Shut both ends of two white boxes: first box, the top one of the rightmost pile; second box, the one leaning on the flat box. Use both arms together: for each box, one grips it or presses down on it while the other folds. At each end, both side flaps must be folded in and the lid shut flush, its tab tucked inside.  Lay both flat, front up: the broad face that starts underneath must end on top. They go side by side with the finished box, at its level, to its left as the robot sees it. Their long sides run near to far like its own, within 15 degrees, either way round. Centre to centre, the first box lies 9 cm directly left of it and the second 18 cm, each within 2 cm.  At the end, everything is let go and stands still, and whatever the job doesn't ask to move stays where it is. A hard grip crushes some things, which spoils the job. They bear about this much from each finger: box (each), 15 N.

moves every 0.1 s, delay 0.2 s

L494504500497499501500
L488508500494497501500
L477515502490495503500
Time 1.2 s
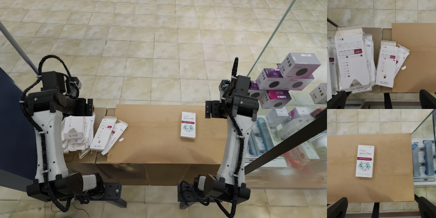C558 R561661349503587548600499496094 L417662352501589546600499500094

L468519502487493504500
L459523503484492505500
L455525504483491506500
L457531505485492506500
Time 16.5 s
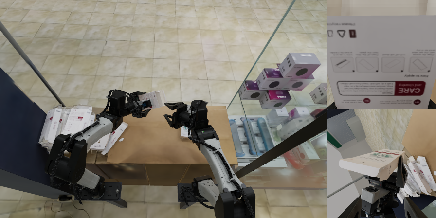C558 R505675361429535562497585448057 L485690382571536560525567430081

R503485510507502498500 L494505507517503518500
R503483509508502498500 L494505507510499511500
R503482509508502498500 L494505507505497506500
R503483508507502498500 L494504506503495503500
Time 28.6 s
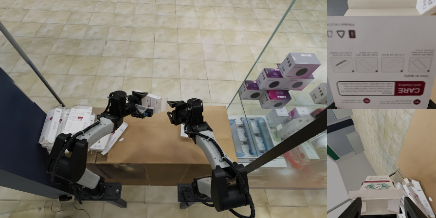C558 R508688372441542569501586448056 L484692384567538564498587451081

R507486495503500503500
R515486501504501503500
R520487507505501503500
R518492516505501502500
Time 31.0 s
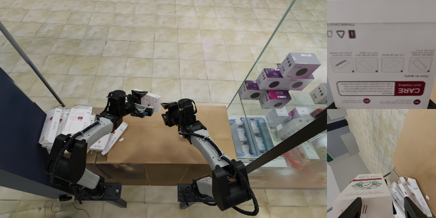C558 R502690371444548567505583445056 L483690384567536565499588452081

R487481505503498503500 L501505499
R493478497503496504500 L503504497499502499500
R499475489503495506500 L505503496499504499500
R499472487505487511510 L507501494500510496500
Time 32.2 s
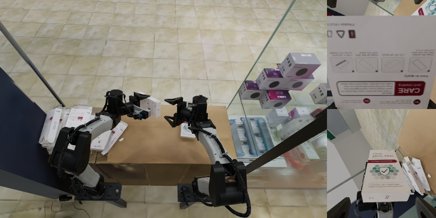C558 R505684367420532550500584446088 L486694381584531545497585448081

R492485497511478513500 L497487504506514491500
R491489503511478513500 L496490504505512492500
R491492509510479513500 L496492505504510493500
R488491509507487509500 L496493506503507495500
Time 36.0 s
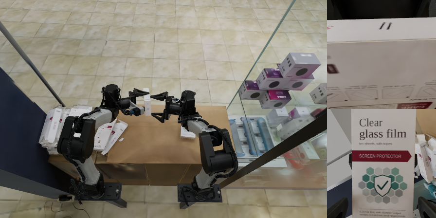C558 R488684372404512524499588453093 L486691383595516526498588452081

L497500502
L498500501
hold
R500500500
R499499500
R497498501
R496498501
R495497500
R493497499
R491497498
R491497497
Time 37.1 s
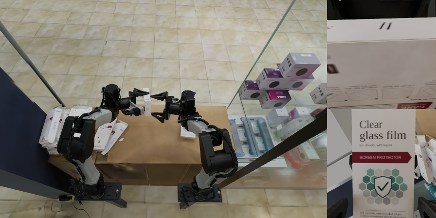C558 R487684372404513525499588452093 L486691383595516526498588452081

R493497498
R494497498
R495496498
R496497498
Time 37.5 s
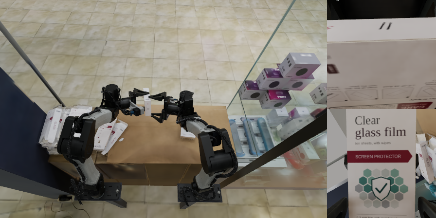C558 R486684372404513525499587451093 L486691383595516526498588452081

R497497498
R497497498
R497497498
R497497498
R498497498
R499497499
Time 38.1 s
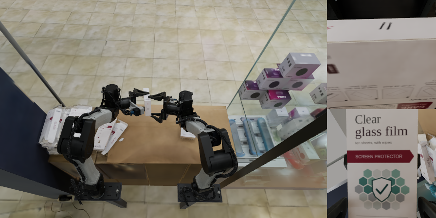C558 R485684372404513525499587452093 L486691383595516526498587452081

R500498499
R500498499
R500498499
R500498500
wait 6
R500498500501500500494
R500498500501500500494
hold
hold
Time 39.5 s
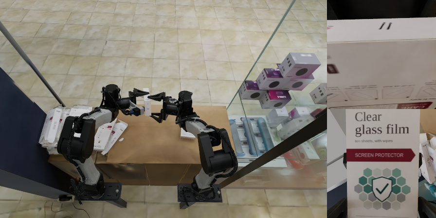C558 R485684372404513525499588452088 L486691383595517526498587452081

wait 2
R500499500500500500490
R500499500500500500490
R500499499500500500495
hold
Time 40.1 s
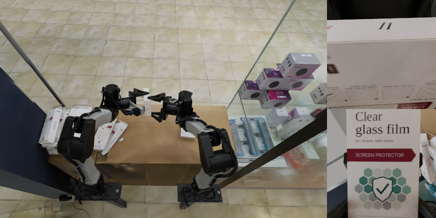C558 R484684372404513525499588452082 L486691383595517526498587452081

hold
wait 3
L500500500500500500514
L500500500500500500505
L499500499499501500508
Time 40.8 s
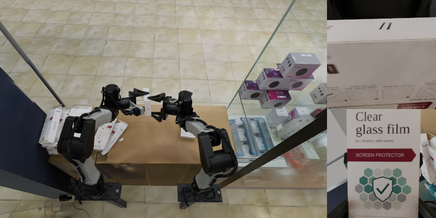C558 R484684372404513525499588452081 L486691383595517526498587452083

R500502500 L498501498
R501505501 L492501494498502499500
R501506502498501499500 L487499490497503499500
R500513507496505495500 L475499486496502499500
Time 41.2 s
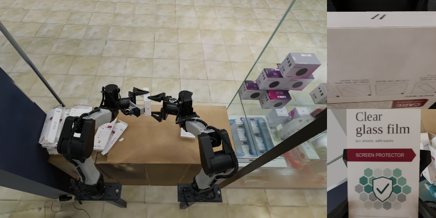C558 R484683371404512525499588453081 L485691383595517527498587450092

R500519512495509491500 L466498482496501500500
R500527516497513482500 L470499489488491503500
R501533518500514476500 L480503495479483506500
R505539514503513467500 L489508498471479506500
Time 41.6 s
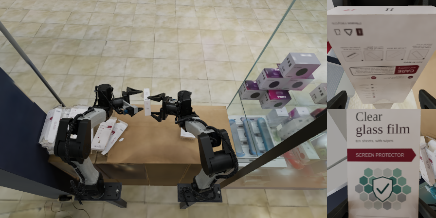C558 R484685373406517529500587450081 L476691384594519530500585448092

R510544510505511460500 L489512501466476506500
R517543502507507456500 L488512502465474505500
R522541495508503454500 L486510502465473504500
R528538489508498453500 L483510500466472504500
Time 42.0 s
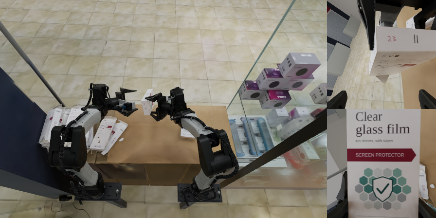C558 R483693377419542540519585451081 L470691385585533542507571430092

R531535485507495453500 L481510499467472504500
R536532482506492454500 L479512496467472504500
R539529479505490454500 L478512493468472504500
R543526477504488454500 L477512490468471504500
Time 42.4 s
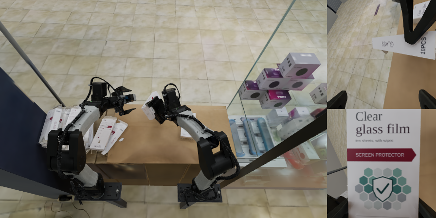C558 R487701375441568543553573458081 L464694387570552550524548416092

R544522477504486455500 L476512488469471504500
R547519477504485456500 L474513486469470505500
R548517479504484456500 L473515485469470506500
R549523480504484459500 L471518483469470507500
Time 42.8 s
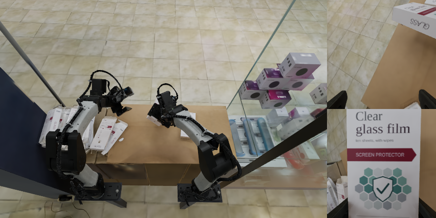C558 R496707368467585542582547468081 L456696386553570549546525415092

R550531479503484461500 L470522481468469508500
R540537481500488472500 L468525478468469509500
R528539484497492483500 L467524475468469509500
R517530491497495490500 L466522474469469511500
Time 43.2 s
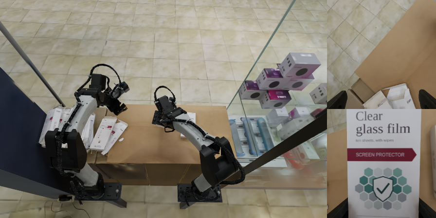C558 R506711363491590544597518484081 L448698384534584541568508427092

R513524494498497494500 L466520473470468512500
R512518497498499495500 L464521474471468513500
R512516496498499494500 L463521473472468514500
R511514496498500495500 L464529477474469513500
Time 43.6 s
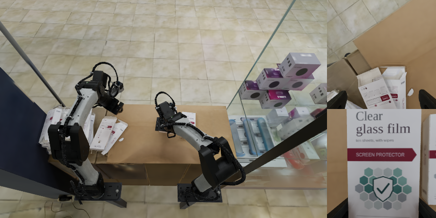C558 R509718360495591541599510489081 L439701380515595526585500448092

R511514496498500495500 L466536480475469512500
R511514495497500495500 L477537488483478508500
R511514495497500495500 L488532494491486505500
R511514495497500495500 L495523494495493503500
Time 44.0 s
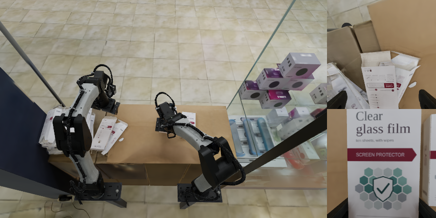C558 R509718360495591542599510490081 L430709377501600507597501474092

R510512496498501495500 L497520492495496502500
R507509498498501497500 L497516494496498502500
R505505500 L497514495497499502500
R503505500 L497513496497499502500
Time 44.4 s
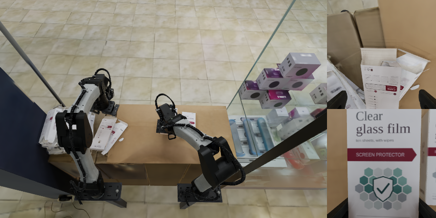C558 R511720358498592540599507490081 L428714375499600501598501482092

R502504500 L497512497497499502500
R500504499 L498511497497499502500
R500503499 L498511497497499502500
R500502499 L498511497497499502500
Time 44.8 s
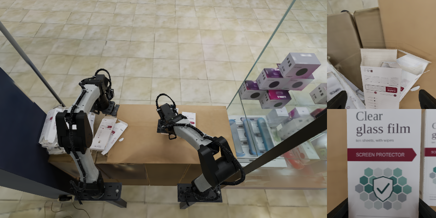C558 R512721359499592540599506490081 L428714375499600501598501482092

L498509497
L499505499
hold
hold
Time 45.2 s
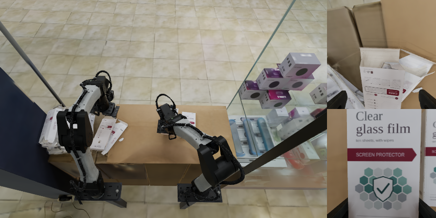C558 R512721358499592540599505490081 L428717374497600499599502483092

hold
hold
R498505502501500500500 L500507502503500499500
R497510504503501501500 L499515503506500499500
R498516504503501501500 L499520502505500499500
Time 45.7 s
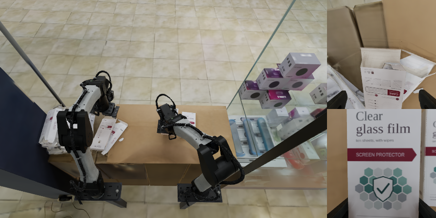C558 R512721358499592539599505490081 L427718375497600499599503483092

R498517504503500501500 L498516504505500499500
R499514504 L498511508506500499500
R499511505503500501500 L498512507505500499500
R501508504 L498513504503500499500
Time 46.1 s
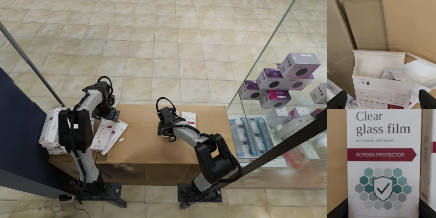C558 R513727358500592539599505489081 L427725373497600499599503484092

R503506504502500501500 L499513504
R504503503 L499512503
R504501503501500500500 L499511501
R501500502 L499508500500500499500
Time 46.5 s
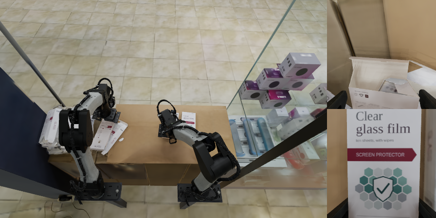C558 R514731357500592539599505489081 L427730373497600501599503484092

L499505500
L499503501
L499502500
hold
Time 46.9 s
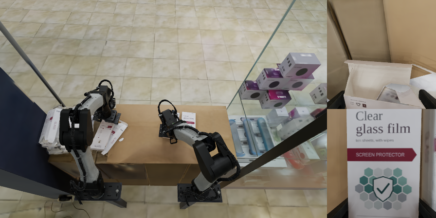C558 R514731358500592540599505489081 L427732373497600501599503484092

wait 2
R500499501500500500508 L499501500500500499494
R500500500500500500508 L499501500500500499494
R500500499499500500506 L500501500500500499487
R501499498 L500501499499501500491
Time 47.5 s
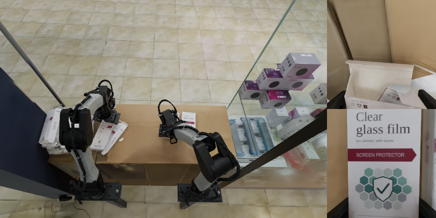C558 R514731358500592540599505489088 L427732373497600501599503484087

R502495495498500499500 L501500499499501500495
R502490492497500498500
R502480488496500498500 L501497498
R502469486496500498500 L501494497499501500500
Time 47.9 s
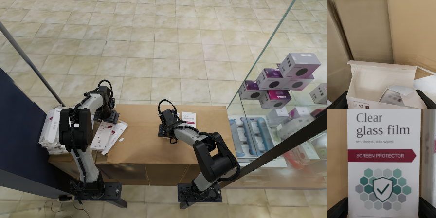C558 R515731358500592540599504489089 L426732373497600501599503485081

R498454489 L502489497498501500500
R495444491 L504485497
R492443494501501501505 L509479500
R492447495501501501505 L514474503
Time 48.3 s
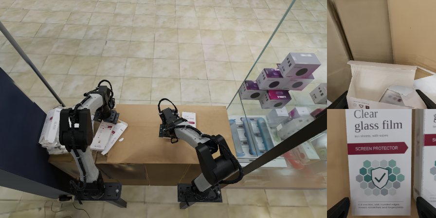C558 R515726355502593536599502489089 L426732373497600501599503485081

R494461497501502501500 L519474507
R496473497502502502500 L523478508500500500500
R498482495502502501500 L518486502
R498483496502502502500 L511491496
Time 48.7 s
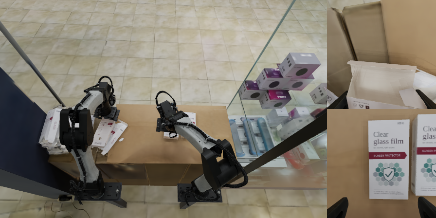C558 R513714357500592538600503491093 L429727376497600503599504484081

R497483496502502502500 L505493495497498500500
R497483496502502502500 L504493496
R497483496502502502500 L505493497
R497483497502502502500 L504492498
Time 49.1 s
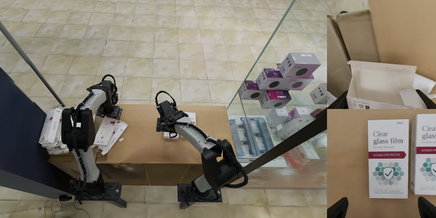C558 R513714357501593538600503491093 L431726377497600502599503483081

R497484498502502502500 L504493498
R499488500 L504495498
R500496499 L503498498
L501498499
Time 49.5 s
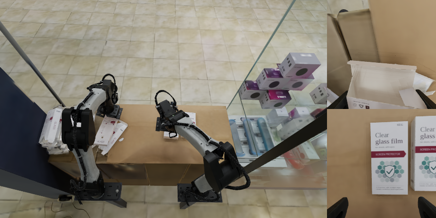C558 R512710356500592540599505489093 L432725376497600501599503484081

hold
hold
hold
hold
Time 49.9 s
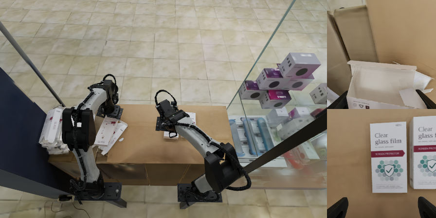C558 R512710356500592539599505488093 L433724376497600500599503484081

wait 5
R503495499499499501500 L506491499501499495500
R506489497499499503500 L511483497501497490500
R502480504501501512500 L520472503505494483500
R497472511504503521500 L526463509509490477500
R487470523506505529500 L531457522515485473500
R476471532509506535500 L532455533520482470500
R468473538510506539500 L534459543522480468500
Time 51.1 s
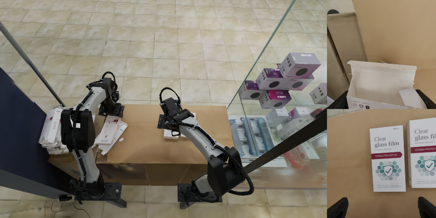C558 R514705357494591541598514485093 L438720377510599503599491489081

R465473541511506541500 L535462553524480467500
R465475540510505542500 L535465556524481466500
R466479537508503542500 L534466556524482465500
R468482534506500541500 L535464553523484463500
